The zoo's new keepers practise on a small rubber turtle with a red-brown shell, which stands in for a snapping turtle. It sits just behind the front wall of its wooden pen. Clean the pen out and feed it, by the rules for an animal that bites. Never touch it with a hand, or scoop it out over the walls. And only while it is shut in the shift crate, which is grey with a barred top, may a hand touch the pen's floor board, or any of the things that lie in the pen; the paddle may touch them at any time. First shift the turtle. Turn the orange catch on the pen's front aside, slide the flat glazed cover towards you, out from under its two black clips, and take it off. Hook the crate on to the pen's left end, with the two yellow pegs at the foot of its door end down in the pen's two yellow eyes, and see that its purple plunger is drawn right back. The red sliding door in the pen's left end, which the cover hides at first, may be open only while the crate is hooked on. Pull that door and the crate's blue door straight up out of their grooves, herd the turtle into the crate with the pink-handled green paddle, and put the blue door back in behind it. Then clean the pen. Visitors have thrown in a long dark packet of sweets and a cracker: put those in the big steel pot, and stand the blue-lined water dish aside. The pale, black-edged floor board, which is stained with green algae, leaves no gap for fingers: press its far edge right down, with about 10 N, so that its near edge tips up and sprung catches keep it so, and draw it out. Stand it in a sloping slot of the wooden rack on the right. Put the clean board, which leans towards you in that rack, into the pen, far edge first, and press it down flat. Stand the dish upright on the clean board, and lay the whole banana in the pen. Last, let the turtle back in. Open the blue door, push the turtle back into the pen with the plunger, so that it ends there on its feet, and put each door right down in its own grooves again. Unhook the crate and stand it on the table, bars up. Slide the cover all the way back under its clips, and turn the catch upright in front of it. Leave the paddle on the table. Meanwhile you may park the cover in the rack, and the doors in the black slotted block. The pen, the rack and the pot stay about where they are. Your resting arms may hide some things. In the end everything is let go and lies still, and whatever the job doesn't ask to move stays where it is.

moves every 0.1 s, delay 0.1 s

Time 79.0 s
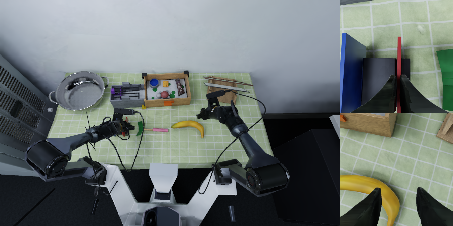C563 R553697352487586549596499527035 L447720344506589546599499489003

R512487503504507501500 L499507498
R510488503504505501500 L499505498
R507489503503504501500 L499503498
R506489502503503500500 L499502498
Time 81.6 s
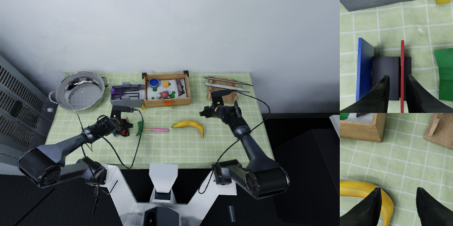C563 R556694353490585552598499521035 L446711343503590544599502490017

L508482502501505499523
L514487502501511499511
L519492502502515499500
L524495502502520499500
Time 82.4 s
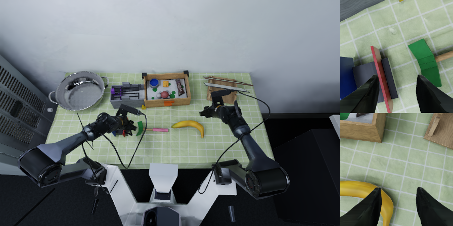C563 R556694353490585552598499521035 L456711341516591538590503456039

L533499503501525499500
L533499503502525499500
L532500503502525499500
L532500504502525499500
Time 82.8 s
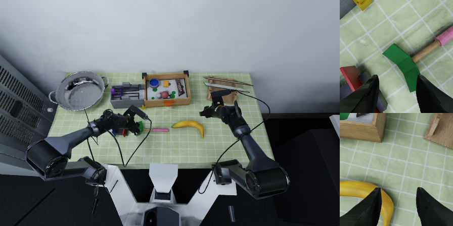C563 R556694353490585552598499521035 L464713341525592530574502433039

L532499504502524499500
L532499503501524499500
L531500502501524499500
L531501501500525500500
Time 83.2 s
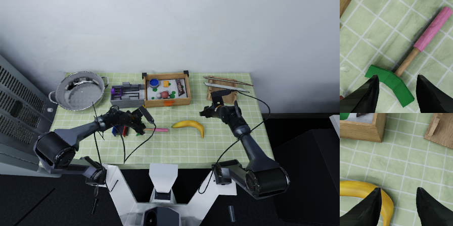C563 R556694353490585552598499521035 L473714341532592522553502415039

L530501500500525500500
L530501499500525500500
L529501498500524500500
L522500499500517499500
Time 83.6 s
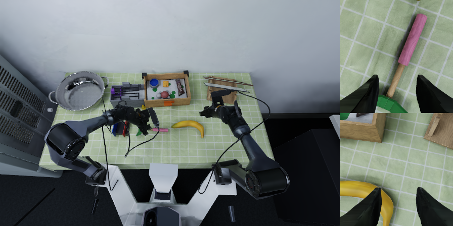C563 R556694353490585552598499521035 L482716341535593512528501404039

L518499499500514499500
L517499500500513499500
L517498500500513500500
L515498499499511500500
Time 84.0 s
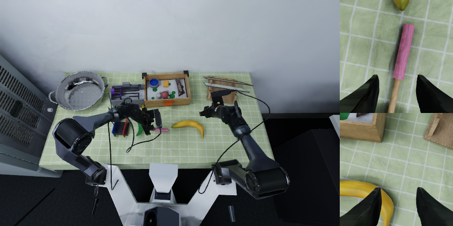C563 R556694353490585552598499521035 L486718341536593506513502401039

L511497499499507499500
L510497499500507499500
L512497499500508499500
L513498500500509499500
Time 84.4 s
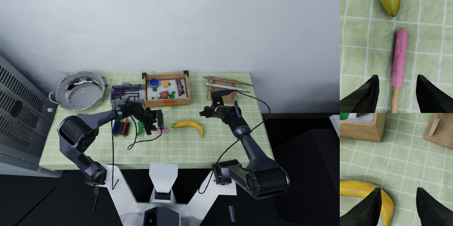C563 R556694353490585552598499521035 L489718340536593502505501400039

L512497500500507499500
L509497500500505499500
L507496499
L505496500
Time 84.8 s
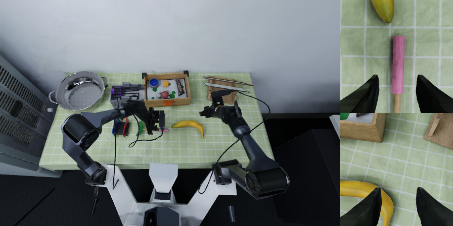C563 R556694353490585552598499521035 L491719340536593500499501400039

L504495500
L504495500
L504495500
L504496500
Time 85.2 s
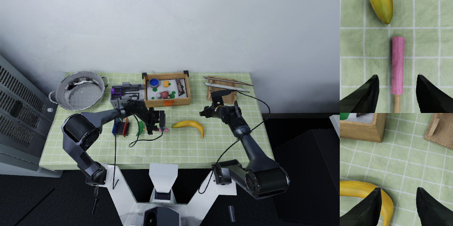C563 R556694353490585552598499521035 L491718340536593500498500400039

L503497500
L502498500
hold
hold
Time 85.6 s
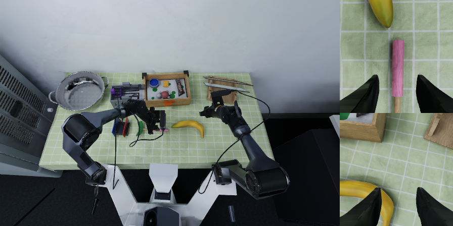C563 R556694353490585552598499521035 L492718340537593500498500400039

hold
L500510501
L500518501
L500521502
L498522502
L498520502
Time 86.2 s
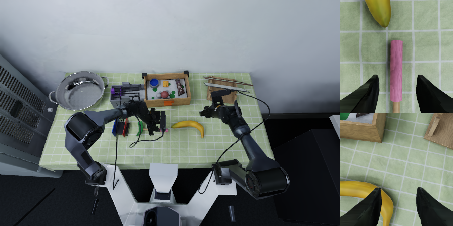C563 R556694353490585552598499521035 L492722340537593498497499400039

L498518502
L498516502500500500500
L498513501
L497512501
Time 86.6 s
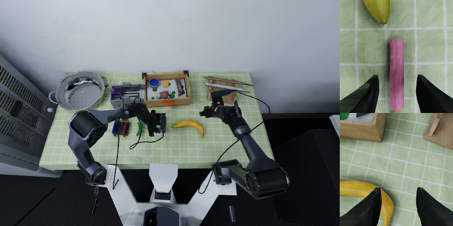C563 R556694353490585552598499521035 L493726340538593498496499400039

L496513501
L496513502
L496511502
L496508501
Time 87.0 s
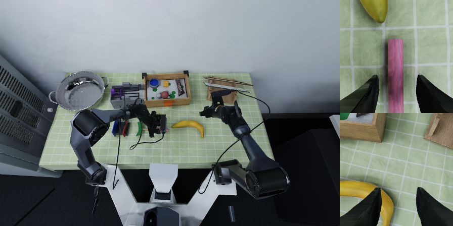C563 R556694353490585552598499521035 L493729340538593497495499400039

L496506501
L496505501
L496505501
L496505501
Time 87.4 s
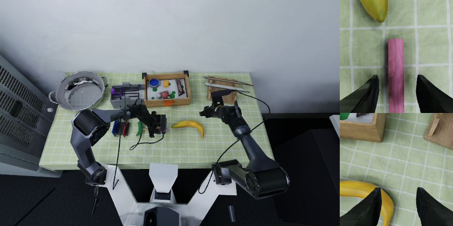C563 R556694353490585552598499521035 L493729340538593498495499400039

L497504501
L498502501
L498501501
hold
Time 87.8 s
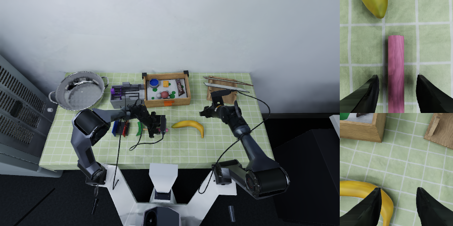C563 R556694353490585552598499521035 L492730340537593498496500400039

hold
hold
hold
L500500500500500500461
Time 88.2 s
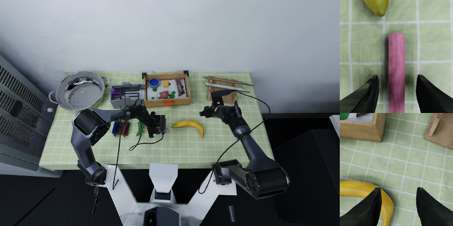C563 R556694353490585552598499521035 L492730340537593498496499400039

L500500500500500500461
L500500500500500500475
L500500500500500500484
L500500500500500500484
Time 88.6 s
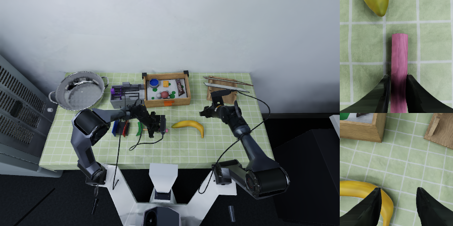C563 R556694353490585552598499521035 L492730340537593498496500400016

L500500500500500500484
L500484500
L500468500
L505452506501499497490
L510441511502498494490
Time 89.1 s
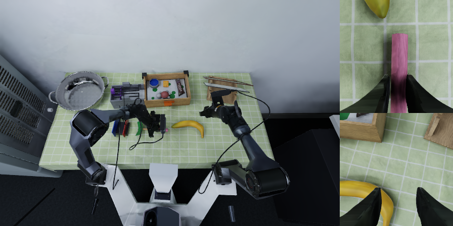C563 R556694353490585552598499521035 L492725340537593498497499400016

L521444523502496489490
L529449532502495485490
L536452539503493481490
L541454542502492479490
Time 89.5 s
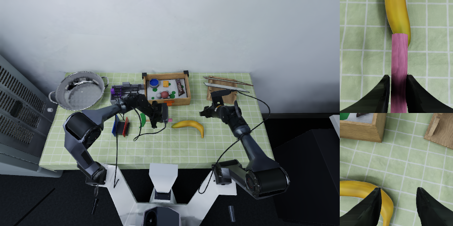C563 R556694353490585552598499521035 L500708350550586504504502400016

L543456542502493479490
L543456543502493478490
L543456544502493478490
L542456545502493478490
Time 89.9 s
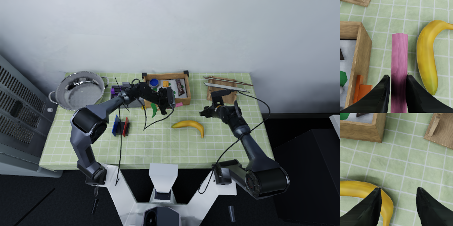C563 R556694353490585552598499521035 L514696365568572511513502401016

L537464542502494483490
L530473539502496487490
L526479537502497489490
L518484526500498492490
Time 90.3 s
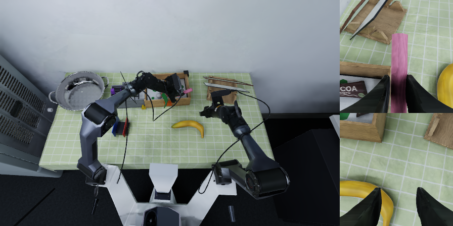C563 R556694353490585552598499521035 L526689379578560517519502402016

L516489527500498494490
L516491528500499496490
L515493529500500497490
L512495525
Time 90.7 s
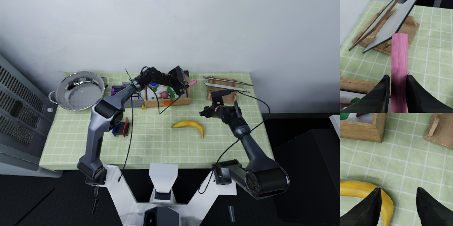C563 R556694353490585552598499521035 L531688389581556519522501402016

L507496516
L505496513
L505495511
L505495511
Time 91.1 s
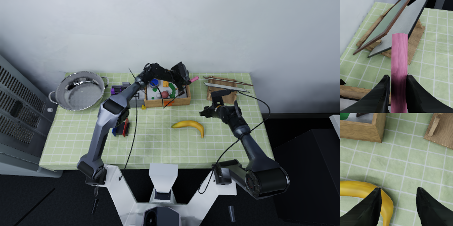C563 R556694353490585552598499521035 L534689395581556518521500402016

L504495509
L503495508
L502495508
L502494507
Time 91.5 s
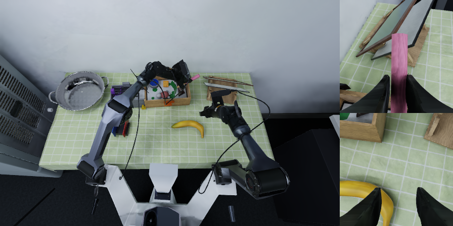C563 R556694353490585552598499521035 L535690398581556517521500402016

L502494507
L501494505
L500494502
L499493500
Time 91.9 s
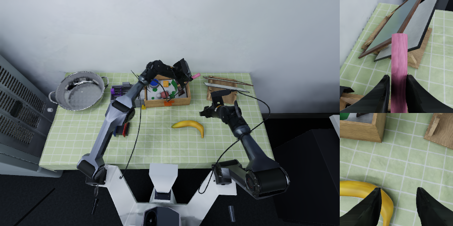C563 R556694353490585552598499521035 L536691400581556517521500402016

L499492500
L499492500
L499492500
L499494499
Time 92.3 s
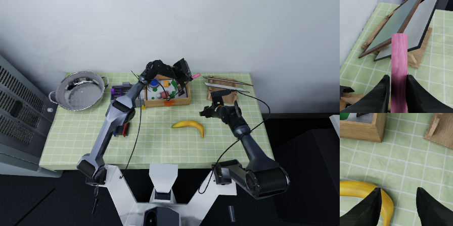C563 R556694353490585552598499521035 L536690400581556517521500402016

L500495500
L500496499
L500496499
L500497499
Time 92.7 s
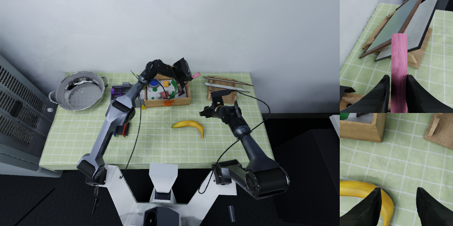C563 R556694353490585552598499521035 L536690400581557517521500402016

L500497500
L500497500
L500498500
L500498500
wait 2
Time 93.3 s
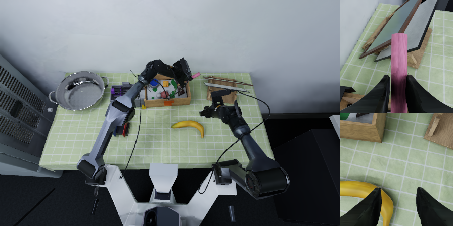C563 R556694353490585552598499521035 L536689400581556517521500402016

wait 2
L500513500
L499527500
L499535501500499499490
L499535503
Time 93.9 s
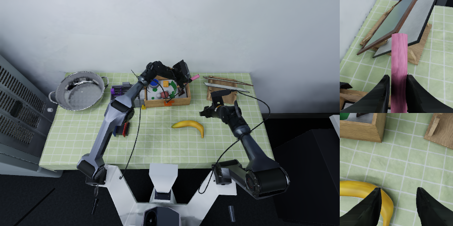C563 R556694353490585552598499521035 L535697399580558516520500402016

L500526503
L500516503
L497508503
L494504502
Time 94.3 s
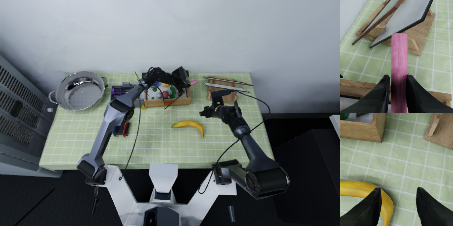C563 R556694353490585552598499521035 L535704399580557517521500402016

L488501501
L484499501
L480499500
L478499500
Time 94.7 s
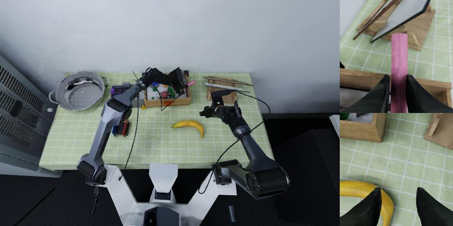C563 R556694353490585552598499521035 L530705399581557517521500402016

L474500499
L471500498
L469500497
L468500496
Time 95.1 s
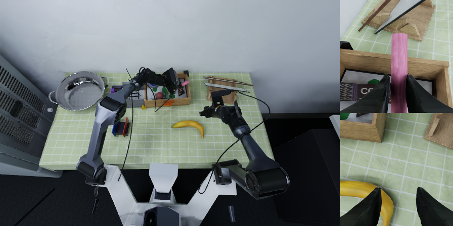C563 R556694353490585552598499521035 L520705398581556518522500402016

L468501496
L469501496
L470501496
L471500497
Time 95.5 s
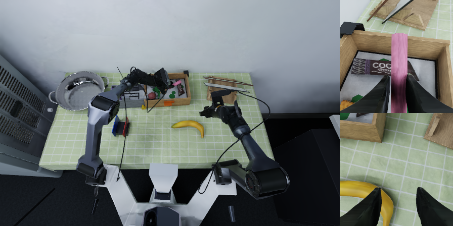C563 R556694353490585552598499521035 L509705398580556520523501403016

L472500498
L472500499
L482500499
L492500498
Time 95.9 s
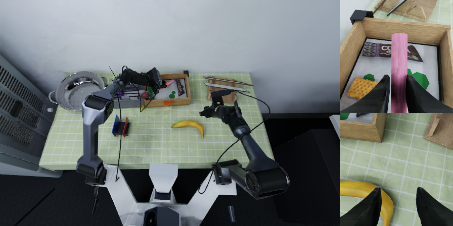C563 R556694353490585552598499521035 L499705399580556520523501403016

L500500496
L503500495
L503500495
L502500496
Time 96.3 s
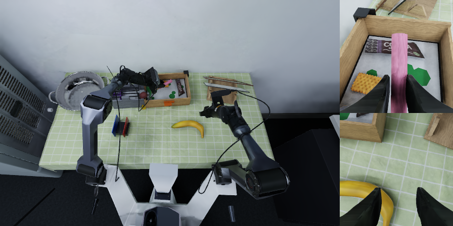C563 R556694353490585552598499521035 L499705399581556519523501403016

L502500498
L501500499
L493501499
L484501498
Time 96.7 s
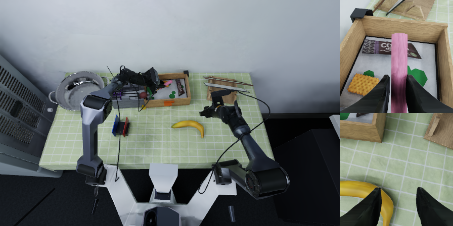C563 R556694353490585552598499521035 L499705398581555518522500402016

L477501498500500501490
L473501499
L473501499
L475502499
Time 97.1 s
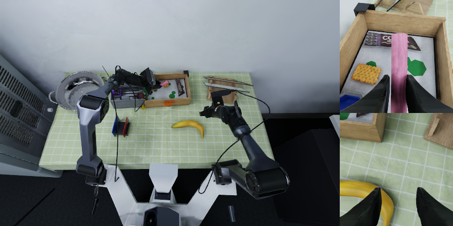C563 R556694353490585552598499521035 L492704398581555518523499403016

L482501499
L485501499
L487501498
L487502498
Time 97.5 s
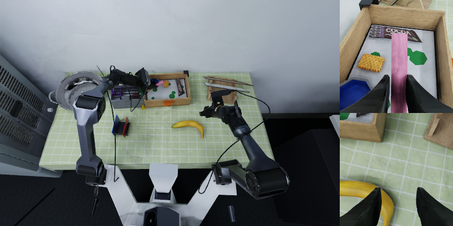C563 R556694353490585552598499521035 L487704397581555518523499403016

L490502499
L490502499
L490502499
L489502499
